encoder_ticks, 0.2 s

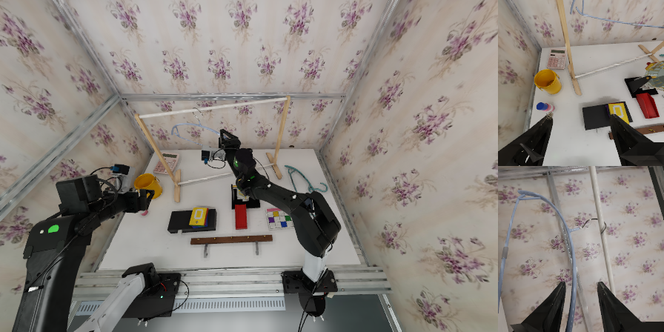R joints 40 107 78 43 12 -83, 459 38 369, 86 45 24, -13 -26 96, 44. L joints 10 49 65 -58 12 10, 245 315 292, 76 -6 -64, -8 -100 0, 79. Camera -56 -60 791, 64 -2 -77, -2 -100 1
2504,3268,2935,2538,2186,1107,44,2162,2603,2791,1392,2181,2160,79

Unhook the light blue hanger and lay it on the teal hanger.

2499,3296,2963,2522,2180,1116,46,2162,2603,2791,1392,2181,2160,80
